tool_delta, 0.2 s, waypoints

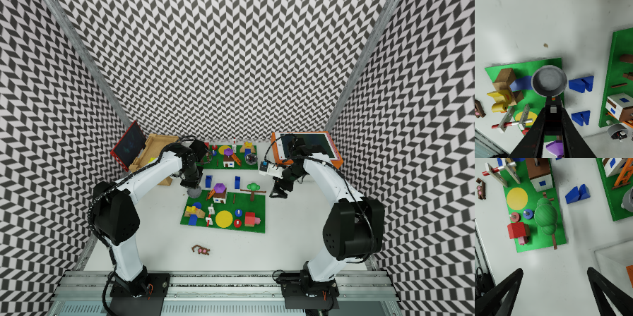R 147 641 373, -43 90 5, 29 8 95, 91. L -194 674 405, -5 99 11, 23 -10 97, 20. Camera 795, -1 77 64, 100 1 0

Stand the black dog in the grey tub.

R500500500500500500499 L511498513502504492488
